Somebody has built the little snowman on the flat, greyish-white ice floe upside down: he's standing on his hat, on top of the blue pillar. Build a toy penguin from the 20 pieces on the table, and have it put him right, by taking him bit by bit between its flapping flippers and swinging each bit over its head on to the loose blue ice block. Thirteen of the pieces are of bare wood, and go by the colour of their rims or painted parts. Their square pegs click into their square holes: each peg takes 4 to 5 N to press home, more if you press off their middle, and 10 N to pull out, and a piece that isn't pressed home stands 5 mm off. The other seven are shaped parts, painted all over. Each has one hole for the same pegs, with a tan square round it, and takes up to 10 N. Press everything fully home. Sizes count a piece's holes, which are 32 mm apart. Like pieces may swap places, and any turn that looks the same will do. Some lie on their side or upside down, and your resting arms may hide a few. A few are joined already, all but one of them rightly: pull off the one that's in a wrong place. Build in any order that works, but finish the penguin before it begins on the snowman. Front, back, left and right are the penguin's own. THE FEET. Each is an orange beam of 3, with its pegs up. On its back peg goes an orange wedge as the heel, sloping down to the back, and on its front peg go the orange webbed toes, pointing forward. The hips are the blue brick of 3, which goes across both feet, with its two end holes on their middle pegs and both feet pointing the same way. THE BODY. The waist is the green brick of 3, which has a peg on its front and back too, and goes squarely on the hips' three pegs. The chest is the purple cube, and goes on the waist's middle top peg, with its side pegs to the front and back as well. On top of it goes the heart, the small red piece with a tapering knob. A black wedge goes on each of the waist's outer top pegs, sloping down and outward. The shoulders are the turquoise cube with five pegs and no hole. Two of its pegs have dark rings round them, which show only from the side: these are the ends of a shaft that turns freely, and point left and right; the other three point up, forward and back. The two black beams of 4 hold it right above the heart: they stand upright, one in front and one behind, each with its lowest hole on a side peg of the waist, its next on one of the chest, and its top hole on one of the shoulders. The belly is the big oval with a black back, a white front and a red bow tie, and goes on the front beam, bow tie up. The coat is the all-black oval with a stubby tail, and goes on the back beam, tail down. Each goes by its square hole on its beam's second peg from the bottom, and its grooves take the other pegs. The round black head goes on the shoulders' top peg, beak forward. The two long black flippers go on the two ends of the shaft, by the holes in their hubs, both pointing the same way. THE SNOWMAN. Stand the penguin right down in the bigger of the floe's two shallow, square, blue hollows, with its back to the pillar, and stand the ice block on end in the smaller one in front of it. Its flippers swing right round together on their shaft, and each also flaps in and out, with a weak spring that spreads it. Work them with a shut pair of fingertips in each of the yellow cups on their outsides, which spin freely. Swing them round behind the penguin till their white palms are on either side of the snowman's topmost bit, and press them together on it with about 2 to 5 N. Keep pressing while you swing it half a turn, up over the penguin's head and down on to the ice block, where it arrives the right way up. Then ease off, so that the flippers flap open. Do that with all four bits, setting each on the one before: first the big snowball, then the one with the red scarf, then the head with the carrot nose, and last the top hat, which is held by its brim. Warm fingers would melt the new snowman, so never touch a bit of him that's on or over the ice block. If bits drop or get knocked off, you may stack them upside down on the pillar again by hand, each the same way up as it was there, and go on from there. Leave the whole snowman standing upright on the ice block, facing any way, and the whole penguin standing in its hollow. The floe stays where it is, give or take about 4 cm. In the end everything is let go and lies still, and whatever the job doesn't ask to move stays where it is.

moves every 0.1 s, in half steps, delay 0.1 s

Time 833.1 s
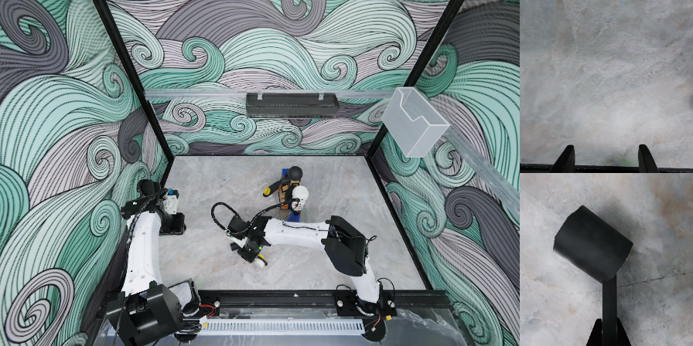C548 R489711330484598509555501584008 L425676337499597524600499507050

R499516498494498500494 L501498504
R499516498493498501494 L501498504
R499514498494498500494 L498498504
R500510497 L498498504
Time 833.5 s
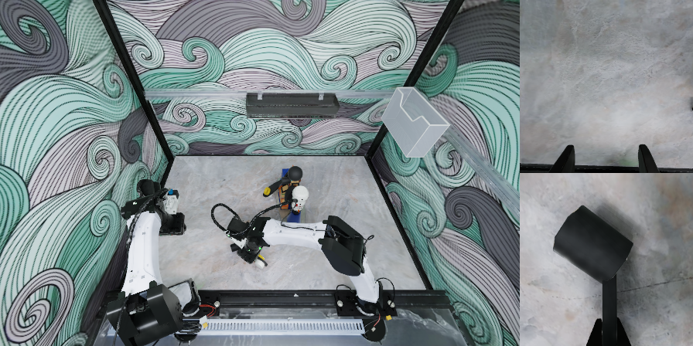C548 R489713330484598508555502584008 L425676337499597524600499507050

R500504497 L498498504
L501498504
L501498504
L498498504
L498498504
R500504497 L498498504
L501498504
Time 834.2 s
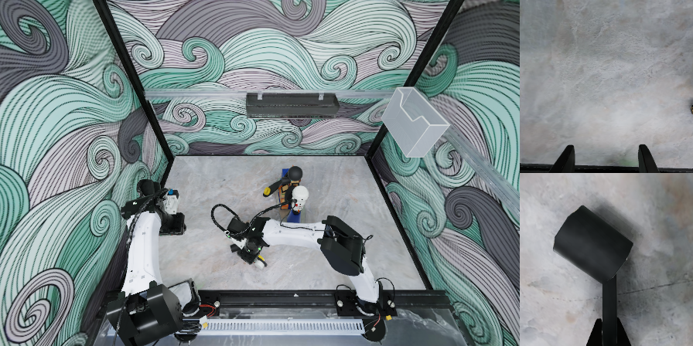C548 R489713329484598507555502584007 L425676337499597524600499507050

L501498504
L498498504
L498498504
L498498504
